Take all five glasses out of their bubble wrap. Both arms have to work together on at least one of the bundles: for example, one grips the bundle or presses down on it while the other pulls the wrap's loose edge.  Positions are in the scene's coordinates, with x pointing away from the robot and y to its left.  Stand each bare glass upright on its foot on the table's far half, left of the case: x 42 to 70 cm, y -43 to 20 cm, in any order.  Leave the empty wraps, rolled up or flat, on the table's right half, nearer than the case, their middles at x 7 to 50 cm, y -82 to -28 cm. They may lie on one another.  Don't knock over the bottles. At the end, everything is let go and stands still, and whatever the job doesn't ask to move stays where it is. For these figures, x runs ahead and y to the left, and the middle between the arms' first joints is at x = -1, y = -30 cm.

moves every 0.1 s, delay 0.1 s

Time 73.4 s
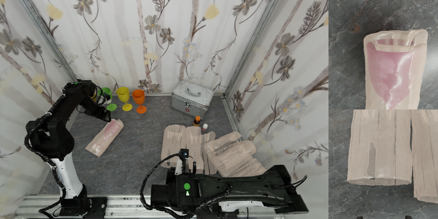C551 R515652291499574567599508492036 L411663362520598504589484458093

L500502481491501500500
L500500482492501500500
L500500484493500500500
L500500488494500500500
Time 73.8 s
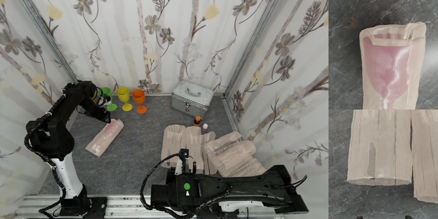C551 R515652291499574567599508492036 L411664359520598501589482458093

L500500492496500501500
L500500495
hold
hold
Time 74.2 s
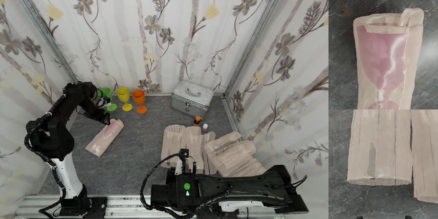C551 R515652291499574567599508492036 L411664357519598496589481459093

hold
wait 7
L501508502
L503517503501501500500
L504529502500502500500
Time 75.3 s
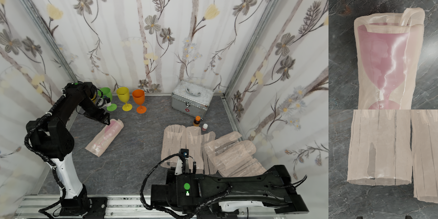C551 R515652291499574567599508492036 L411664357519598496589481459093

L506537502500503500500
L507535504
L507531505502502500500
L506526505503501500500
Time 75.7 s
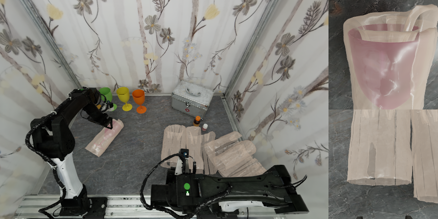C551 R515652291499574567599508492036 L413674356519598494588480457093

L505524504
L503516504
L502509504
R491501502501501502528 L502505503501500500479
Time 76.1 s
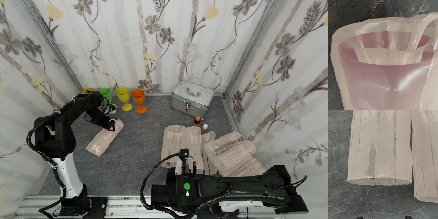C551 R515652291499574567599508492036 L414680356519598496588481456093

R481501504503501505528 L502505500500500500479
R461503509506501512515 L501506499500500500488
R444503514509502518500 L500506499
R430503518512502523500 L509505496499496500500
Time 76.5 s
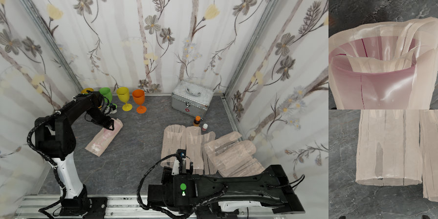C551 R509653291495573568599513493063 L414680357519598497588481456074

R423502521514503526500 L518505495499493500500
R422502522515503527500 L536504492499485500500
R422501522515503528500 L551502489499480499500
R432506520514503527500 L562502487498476498500
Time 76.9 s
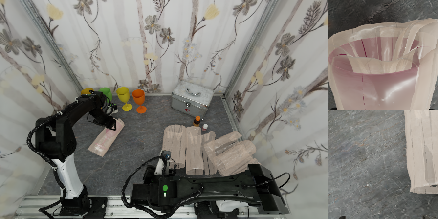C551 R488656295482563575594535494064 L419680357517599499591484463074

R442511519514503526500 L564501486498472497500
R456519516513504524500 L562500487498469497500
R464523514512504522500 L560500487498468497500
R471525512510503521500 L559501488498467497500
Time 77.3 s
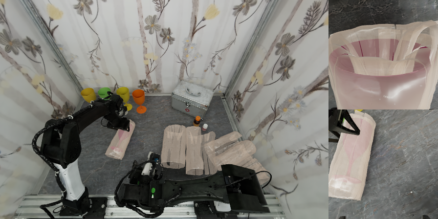C551 R472662299470549582584554498064 L440681354517599503597484483074

R476526510510503521500 L557501487498468497500
R481523509509503519500 L546502489498472498500
R484520508508503517500 L535502492499475499500
R488508507506502514500 L518502497499482499500
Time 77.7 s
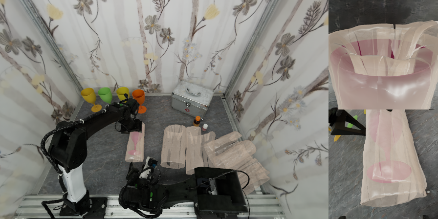C551 R466673301465538586575566501064 L458681349517598507598483508074

R493500505504502510500 L507503501499488500500
R497496504503502507500 L501503502499493500500
R501499504502501504500 L500503502499496500500
R502502504 L500503502
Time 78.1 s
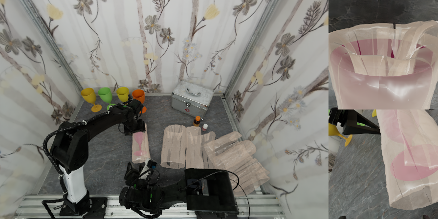C551 R463673301463532587568573503064 L461681349517598508597482518074

R503505503 L499503501
R503505503 L499502501
R503505503 L499502501
R502504502 L499502500
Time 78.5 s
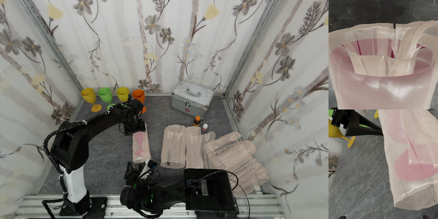C551 R463673302462530588567574504064 L461681349517598508596482520073

R501502501 L500502500
L500502499
L499502500
L499502500
R503506506500498499500 L499502500
R506511513500496499500 L500502499
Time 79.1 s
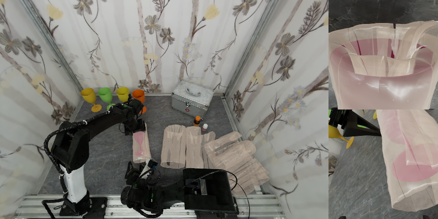C551 R464674302463530588568574504064 L461681349517598508596482521073

R503514518499494499500 L500502499
R493512518499491501500 L500502499
R481507516499490503500 L499502500
R476505514499489504500 L499502500
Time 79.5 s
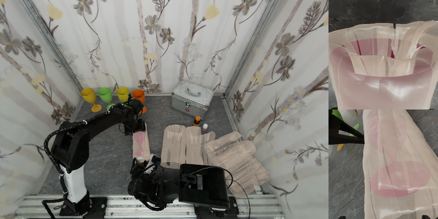C551 R467679309463531588570571504064 L461681349517598508596482521073

R474504514499490504500 L499502500
R471501514499490505500 L500503499
R469498514499490505500 L500503499
R470497513500491505500 L500503499
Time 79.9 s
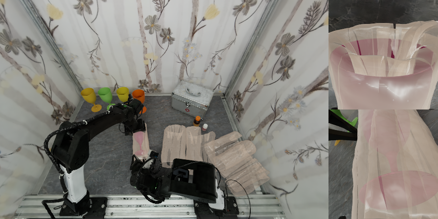C551 R464684315459532585571570507064 L461681349517598508596482521073

R476496507500492505500 L499503500
R481493503500494505500 L499503499
R485489500500495505460 L499503499
R485488499500496505460 L500503498
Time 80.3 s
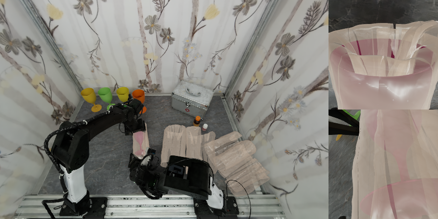C551 R461686318456533583571570510054 L462681350517598509596482521074

R486487500500497505460 L499503497499501501495
R490493499500497502475 L498503495498501501495
R490494498499497502484 L497503494498501501495
R490496497498496501492 L497505492497501502506
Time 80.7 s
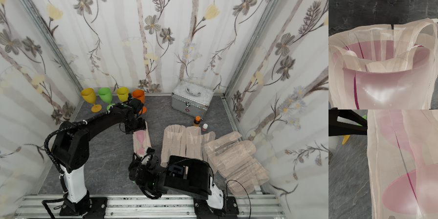C551 R459683319455530584569572511009 L462680352518598512596480521073

R488495496498496502492 L497506492497501502500
R488495496498496502493 L497506492497501502500
R488491496498496502493 L497506492497501502500
R488488496498496502493 L497506492497501502500
R488484496498496502493 L497506492497501501500
R489480496498496502493 L497506492497501501500
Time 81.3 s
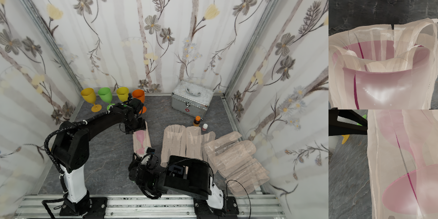C551 R459684319455530584569572511008 L462680352518598512596480521073

R489477496498496502493 L497506492497501502500
R489474497498496502493 L497507492497501502500
R489472497499496503493 L497507491497501502500
R489469497500496503493 L496508491496501502500
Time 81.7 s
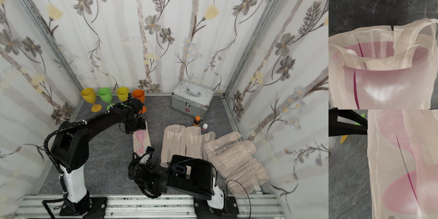C551 R459682319456532584570571510008 L462680352518598512596480521073

R489466497501496503493 L496505491496502502521
R488462496501497503493 L496503491496502502521
R488466497501497503494 L495492491496501503513
R489472497501498504495 L495480492497501503500
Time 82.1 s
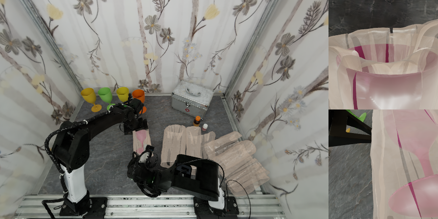C551 R459679319455534583572569510006 L463681352519598511596479521093

R489473497502498505495 L493460493498501503500
R489473498502498506495 L493441494
R490474499502499506495 L485429498501502502500
R489475499502499507495 L476428502503504502500
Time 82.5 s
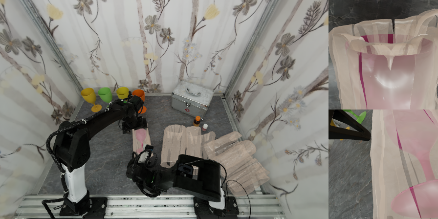C551 R459678318455535582572568510006 L462674350516599506596483521093

R490466496502499500496 L457442501502507505500
R492462494502500492496 L439454501501508507500
R496460492502501484496 L428463502501511509500
R500465492502502477496 L425464504503514509500
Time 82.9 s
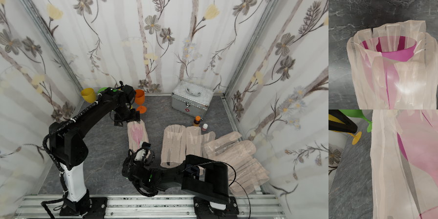C551 R455667317454533582572569513006 L451662353512599504598487515093

R508465495504505475495 L423465507506515510500
R514458500506508475495 L417467510507513512500
R520445506509511478495 L426469509508510513500
R522434509511512481495 L438471507508509513500
